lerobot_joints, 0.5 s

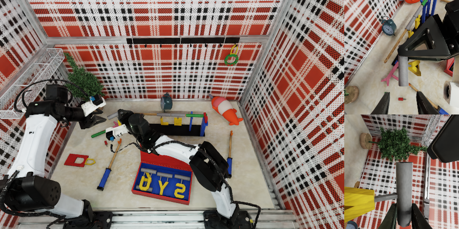R joints 53 116 89 22 13 -96, 396 173 280, 76 65 -8, -2 15 99, 19. L joints 7 88 96 -68 38 64, 356 248 307, 49 -56 -67, -85 -46 -24, 38. Camera -124 -61 882, 65 -1 -76, -1 -100 0
{"right_j1.pos": 53.4, "right_j2.pos": 116.3, "right_j3.pos": 88.8, "right_j4.pos": 22.3, "right_j5.pos": 12.9, "right_j6.pos": -95.9, "right_grip.pos": 21, "left_j1.pos": 7.3, "left_j2.pos": 87.5, "left_j3.pos": 96.3, "left_j4.pos": -67.9, "left_j5.pos": 37.8, "left_j6.pos": 64.0, "left_grip.pos": 44}

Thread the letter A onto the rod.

{"right_j1.pos": 53.4, "right_j2.pos": 116.3, "right_j3.pos": 88.8, "right_j4.pos": 22.3, "right_j5.pos": 12.9, "right_j6.pos": -95.9, "right_grip.pos": 16, "left_j1.pos": 4.6, "left_j2.pos": 89.2, "left_j3.pos": 92.9, "left_j4.pos": -62.9, "left_j5.pos": 37.7, "left_j6.pos": 60.3, "left_grip.pos": 44}
